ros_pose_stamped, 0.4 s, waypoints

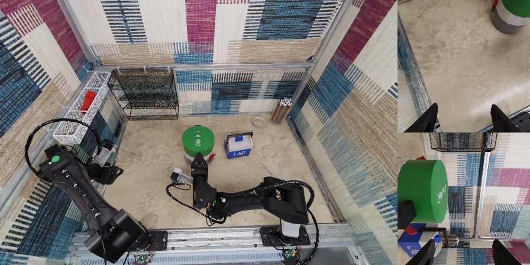R 267 56 225, 100 0 1, -1 1 100, 68. L 218 397 261, 52 -24 -82, -43 -90 0, 66. Camera -113 60 882, 63 -1 -78, -3 -100 -1
right_pose: {position: {x: 0.2666, y: 0.0563, z: 0.2247}, orientation: {x: 0.494, y: 0.498, z: 0.502, w: 0.505}}
right_gripper: {position: 0.0681}
left_pose: {position: {x: 0.2179, y: 0.3973, z: 0.2614}, orientation: {x: 0.931, y: -0.211, z: 0.292, w: 0.065}}
left_gripper: {position: 0.0662}

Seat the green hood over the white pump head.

finished: true
